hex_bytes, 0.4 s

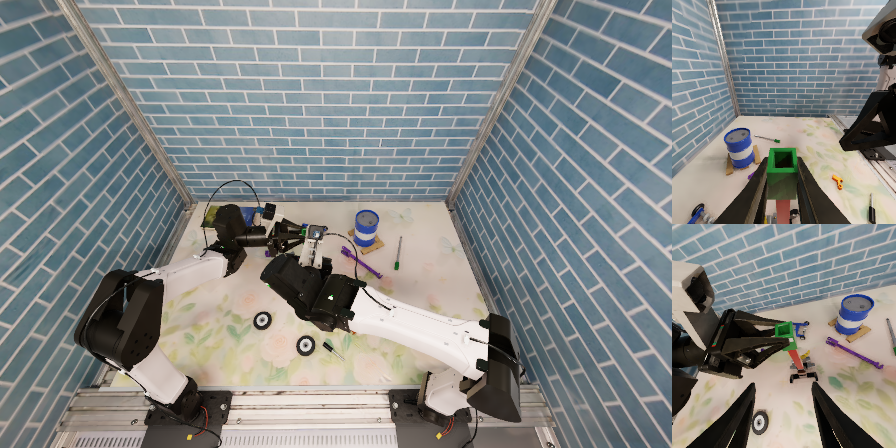R -71 531 334, -16 49 86, 97 26 3, 58. L -81 542 414, 100 0 7, 7 0 -100, 26. Camera 801, 1 77 64, 100 -1 0

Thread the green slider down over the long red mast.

8008008008008008005BD7897F27EB8167D079FB92
